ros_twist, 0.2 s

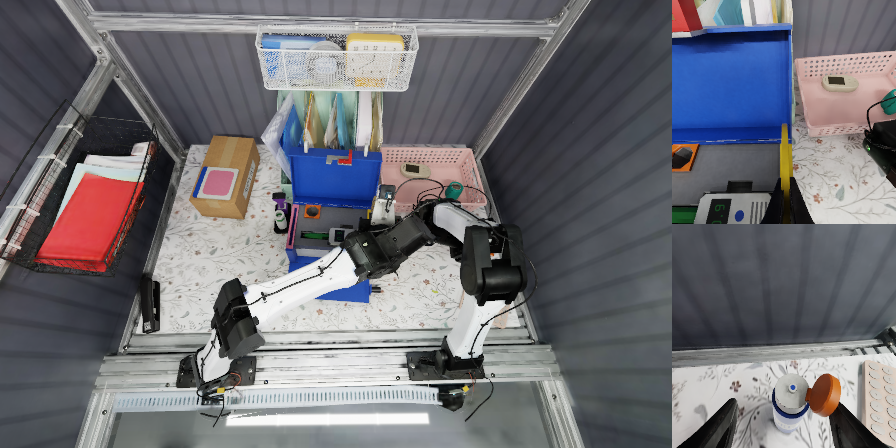R 311 -444 98, -11 -93 -36, -99 11 1, 65. L 345 -120 235, 86 -6 -50, -9 -100 -3, 5. Camera 1 1 850, 46 -2 -89, -3 -100 1

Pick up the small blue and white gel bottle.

right_twist: {linear: {x: -0.008, y: -0.009, z: -0.017}, angular: {x: -0.02, y: 0.04, z: 0.00}}
right_gripper: {position: 0.066}
left_twist: {linear: {x: 0.002, y: 0.006, z: -0.008}, angular: {x: -0.01, y: -0.01, z: 0.03}}
left_gripper: {position: 0.000}
